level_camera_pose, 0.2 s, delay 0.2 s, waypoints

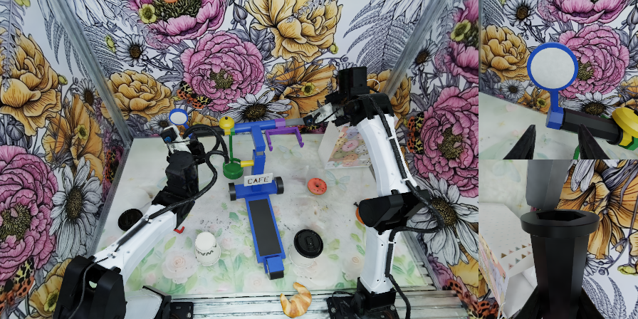R 318 517 657, 10 62 78, -39 -69 61, 32. L -159 538 529, -13 1 99, 93 -35 13, 44. Camera 860, 0 77 64, 100 0 0
R580629414510562578461431561032 L460635382487501599593465513044

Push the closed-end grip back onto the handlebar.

R580634416510565575463433564019 L460635382487501599593465513045
